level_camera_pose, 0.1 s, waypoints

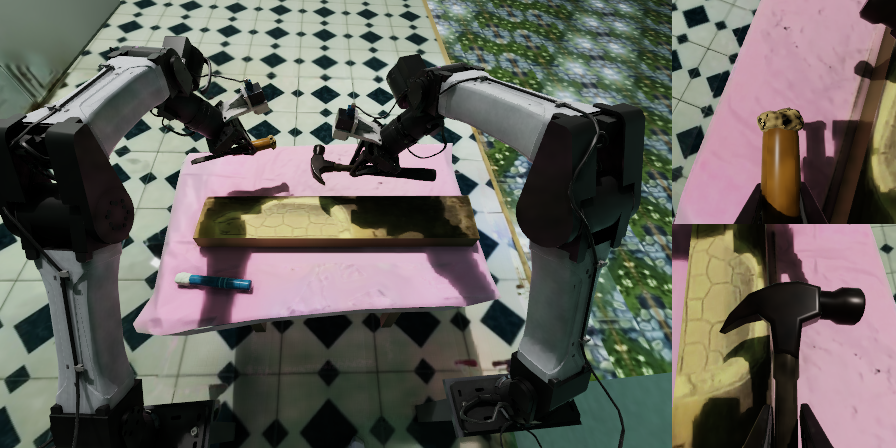R 59 467 450, -62 79 2, 2 0 100, 22. L -171 469 507, 53 81 24, 40 2 -92, 24. Camera 583, 3 83 55, 100 -4 0
R515617363438579502502500600022 L457617377553581524540502408024

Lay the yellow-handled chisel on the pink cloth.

R518623386446582519531498595000 L454629376555580523539499408000
